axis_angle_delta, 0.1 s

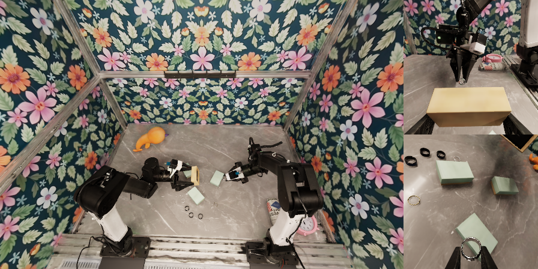R 295 -137 88, -5 82 -57, 86 33 39, 21. L 264 35 154, 4 -100 -5, -100 -5 3, 76. Camera -103 -46 853, 67 5 -74, 4 -100 -3

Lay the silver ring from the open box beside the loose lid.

right position: 0.1 -2.5 -1.7; rotation: -0.37 0.88 -0.29 12.1; gripper: 1.7
left position: 0.0 0.0 0.0; gripper: 7.4
